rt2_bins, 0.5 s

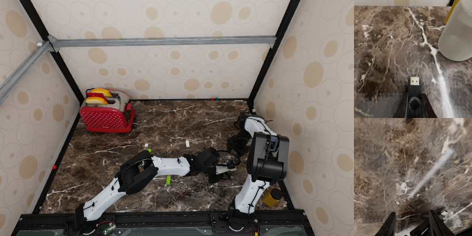R 291 -351 59, -8 12 -99, -84 -54 1, 46. L 195 -303 17, -7 -80 -59, -100 6 3, 17. Camera -147 -57 867, 65 -1 -76, -2 -100 0

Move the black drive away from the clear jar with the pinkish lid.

0 128 128 128 128 128 128 131 135 175 133 129 128 173 227
